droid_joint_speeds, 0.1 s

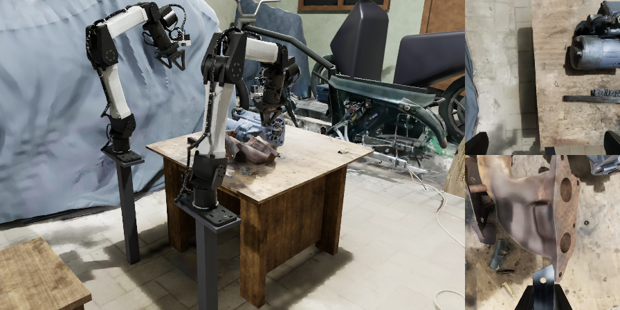R joints 15 103 92 -69 -16 -63, 349 -140 159, 10 32 -94, 98 -20 4, 17. L joints 14 78 98 -83 7 10, 280 326 304, 48 -1 -88, 2 -100 2, 94. Camera -527 -1066 509, 58 74 -35, 78 -62 0

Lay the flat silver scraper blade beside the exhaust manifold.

[-0.23, 0.38, 0.43, -0.05, 0.01, 0.03, 1.00, 0.00, 0.00, 0.00, 0.00, 0.00, 0.00, 0.00]
